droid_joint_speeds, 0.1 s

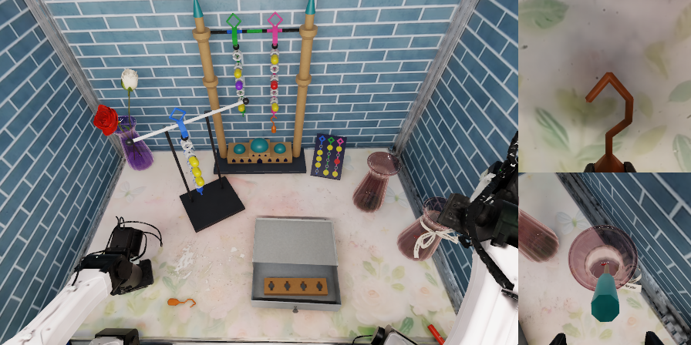R joints -35 64 84 -69 -2 0, 226 -455 322, 55 -33 -77, -55 -84 -3, 50. L joints -1 61 29 -45 -10 -18, 190 334 53, 24 18 -95, 33 -94 -9, 17. Camera -89 -39 847, 65 3 -76, 1 -100 -3

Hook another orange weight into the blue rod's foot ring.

[0.00, 0.00, 0.00, 0.00, 0.00, 0.00, 0.45, -0.56, 0.16, 0.00, 0.28, -0.32, -0.19, 0.88]
